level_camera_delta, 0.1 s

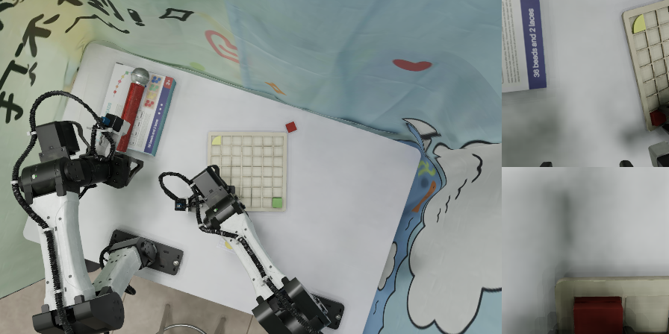R -87 1014 -61, -18 98 -1, 2 2 100, 35. L -275 862 45, 41 89 19, 89 -34 -29, 39. Camera 1034, 0 100 4, 100 0 0

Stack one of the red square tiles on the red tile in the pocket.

R499479503501502501499 L500500500500500500501
